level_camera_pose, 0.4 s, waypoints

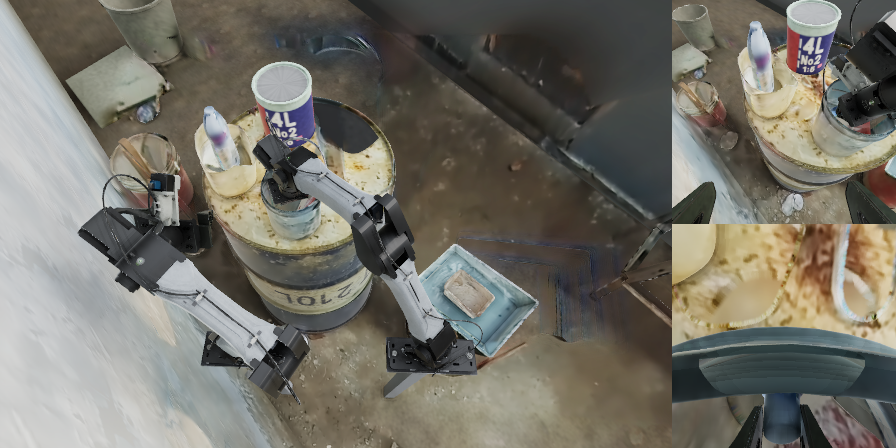R -123 892 570, -11 93 35, 95 -1 32, 25. L -295 682 389, 8 55 83, 100 -1 -8, 89. Camera 1861, 0 88 47, 100 0 0
R469723393489593535595499532025 L426670347508555583600499492089

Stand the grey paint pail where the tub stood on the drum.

R470724393488592537595499532000 L426671347508555583600499491090
